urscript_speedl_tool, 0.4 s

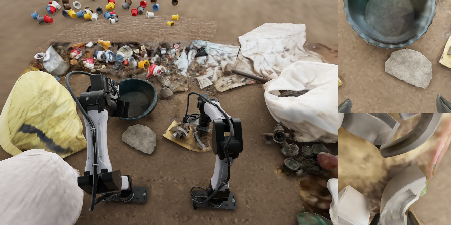R 189 925 505, 0 100 -3, 26 3 97, 27. L -227 659 460, 3 88 47, 100 -1 -6, 92. Camera 964, 0 82 57, 100 0 0

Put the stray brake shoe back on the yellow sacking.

speedl(in_tool([-0.005, -0.015, 0.016, 0.00, 0.00, 0.00]), a=5) # right
rq_move(200) # right
speedl(in_tool([0.000, 0.000, 0.000, 0.00, 0.00, 0.00]), a=5) # left
rq_move(0) # left
